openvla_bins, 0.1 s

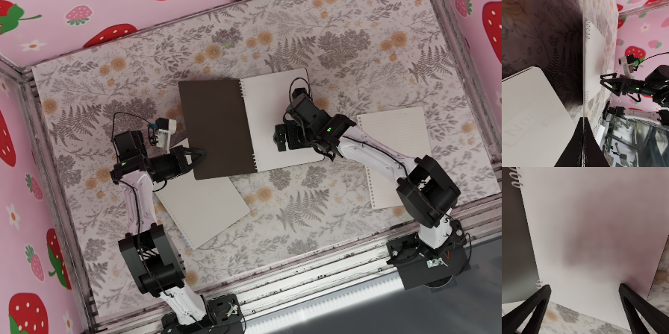R 111 -81 1408, -34 0 94, 93 -15 34, 95. L -128 -29 1355, 81 -27 52, 48 -19 -85, 2. Camera 1422, 0 -11 -99

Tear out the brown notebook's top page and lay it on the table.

128 128 128 128 128 128 254 127 128 130 129 132 127 0
